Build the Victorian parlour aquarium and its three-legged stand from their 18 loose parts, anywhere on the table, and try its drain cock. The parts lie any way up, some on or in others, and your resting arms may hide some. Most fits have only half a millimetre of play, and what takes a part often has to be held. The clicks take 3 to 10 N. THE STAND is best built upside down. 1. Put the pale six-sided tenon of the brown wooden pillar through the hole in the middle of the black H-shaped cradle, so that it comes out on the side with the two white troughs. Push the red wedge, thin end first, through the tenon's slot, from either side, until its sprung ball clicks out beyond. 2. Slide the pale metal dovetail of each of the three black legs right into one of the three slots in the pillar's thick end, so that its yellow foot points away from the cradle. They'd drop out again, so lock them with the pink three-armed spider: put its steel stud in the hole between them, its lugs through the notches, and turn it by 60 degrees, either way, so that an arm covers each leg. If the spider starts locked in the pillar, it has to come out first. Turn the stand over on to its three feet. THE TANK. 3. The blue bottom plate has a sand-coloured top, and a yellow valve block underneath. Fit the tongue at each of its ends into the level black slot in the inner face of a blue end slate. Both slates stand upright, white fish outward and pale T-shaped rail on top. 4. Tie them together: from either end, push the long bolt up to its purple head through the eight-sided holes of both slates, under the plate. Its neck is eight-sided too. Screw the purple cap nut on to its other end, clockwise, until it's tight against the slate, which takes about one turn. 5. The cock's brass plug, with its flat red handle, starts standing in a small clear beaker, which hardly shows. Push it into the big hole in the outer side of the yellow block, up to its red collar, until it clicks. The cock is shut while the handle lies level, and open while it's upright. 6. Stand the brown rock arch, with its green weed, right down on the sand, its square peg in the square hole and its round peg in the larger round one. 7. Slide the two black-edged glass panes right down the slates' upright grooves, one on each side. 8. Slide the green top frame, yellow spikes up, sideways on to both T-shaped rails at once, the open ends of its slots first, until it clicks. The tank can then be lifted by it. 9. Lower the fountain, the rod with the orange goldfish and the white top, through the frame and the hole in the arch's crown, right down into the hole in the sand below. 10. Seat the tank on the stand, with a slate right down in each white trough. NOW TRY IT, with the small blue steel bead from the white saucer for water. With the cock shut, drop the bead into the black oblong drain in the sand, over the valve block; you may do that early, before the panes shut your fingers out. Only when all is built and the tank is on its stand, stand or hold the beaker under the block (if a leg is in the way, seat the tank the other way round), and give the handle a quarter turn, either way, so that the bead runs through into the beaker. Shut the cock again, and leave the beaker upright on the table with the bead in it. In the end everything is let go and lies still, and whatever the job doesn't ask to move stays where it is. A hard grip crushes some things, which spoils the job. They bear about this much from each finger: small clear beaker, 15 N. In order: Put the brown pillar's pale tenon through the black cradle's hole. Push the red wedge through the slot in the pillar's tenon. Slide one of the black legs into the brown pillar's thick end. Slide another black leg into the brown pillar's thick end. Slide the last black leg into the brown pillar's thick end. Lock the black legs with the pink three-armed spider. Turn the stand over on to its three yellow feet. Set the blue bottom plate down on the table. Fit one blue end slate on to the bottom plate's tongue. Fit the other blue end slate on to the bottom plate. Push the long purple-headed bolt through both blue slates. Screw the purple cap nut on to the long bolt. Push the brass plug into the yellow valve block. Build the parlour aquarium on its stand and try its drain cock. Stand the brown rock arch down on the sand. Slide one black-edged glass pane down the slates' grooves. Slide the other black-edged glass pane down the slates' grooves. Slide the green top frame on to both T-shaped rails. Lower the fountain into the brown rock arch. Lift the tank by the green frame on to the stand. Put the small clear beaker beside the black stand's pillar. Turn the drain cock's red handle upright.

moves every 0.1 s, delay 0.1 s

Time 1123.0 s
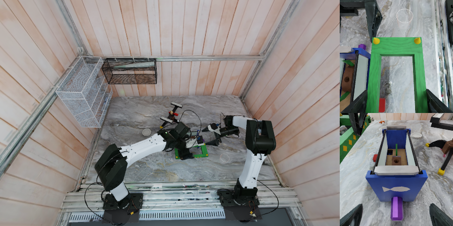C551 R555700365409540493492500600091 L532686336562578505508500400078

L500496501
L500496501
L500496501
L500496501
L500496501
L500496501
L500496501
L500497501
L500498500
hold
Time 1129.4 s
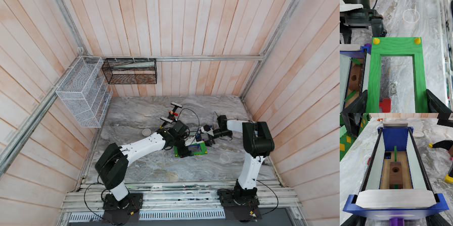C551 R546704365410542494493499600078 L531686340563577507510501401078

L504505503
L504505503
L504505503
L504505503
L503504503
L503499502
L502496501
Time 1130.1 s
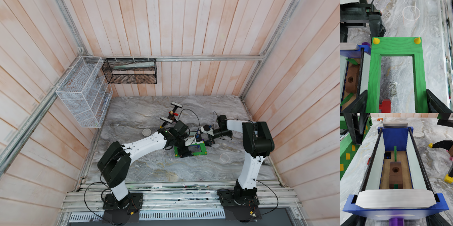C551 R546704365410542494493499600078 L531689341562578505509499400078

L502496501
L502497501
L502497500
L502497501
L502497501
L502497501
L501497501
L501498500
L501498500
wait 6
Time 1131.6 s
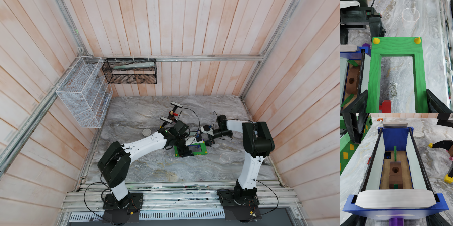C551 R546704365410542494493499600078 L532688341563578505508499400078

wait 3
L500500502
L499500505
L498501507
L497503508499499500490
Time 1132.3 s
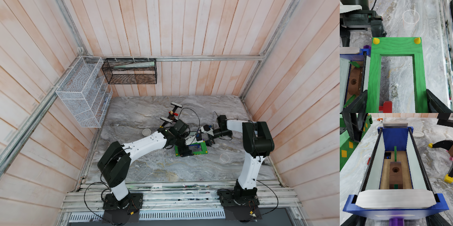C551 R546704365410542494493499600078 L532687342564577505508500400078

L497504504
L498504501
L500502500
L500502500
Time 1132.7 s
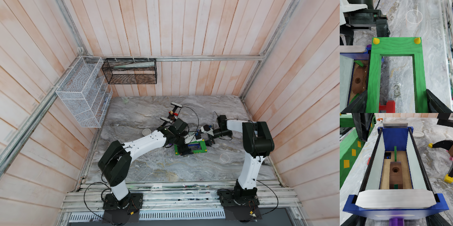C551 R546704365410542494493499600078 L531687343564577506509500400078

L499503500
L499503499
L499503499
L499503499
L499504499
L499504499
L499504499
L499503499
L499503499
L499503499
L499503499
L499503499
L499503499
L499503499
L499503499
L499502499
L499502499
L499502499
L499502499
L499502499
L499502499
L499502499
L499502499
L499501499
L499501499
L499502499
L499502499
L499502499
L499501499
L499502499
L499501499
hold
L499502499
L499501499
L499502499
L499503499501500501490
L499503499
L499503499
L499502500
L499502501
L499502501
L499502501
L499502501
L499501501
hold
